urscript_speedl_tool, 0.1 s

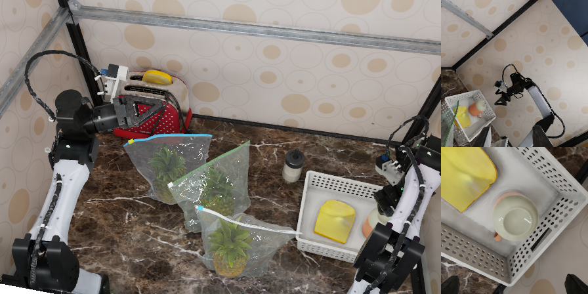R 482 954 561, 8 99 13, 92 -12 38, 92. L -143 680 659, 96 -8 25, 10 -78 -62, 37. Camera 1168, 0 79 62, 100 -1 0

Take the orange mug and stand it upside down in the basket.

speedl(in_tool([0.004, 0.001, 0.004, 0.00, 0.00, 0.00]), a=5) # right
rq_move(0) # right
speedl(in_tool([0.000, 0.000, 0.000, 0.00, 0.00, 0.00]), a=5) # left
rq_move(154) # left
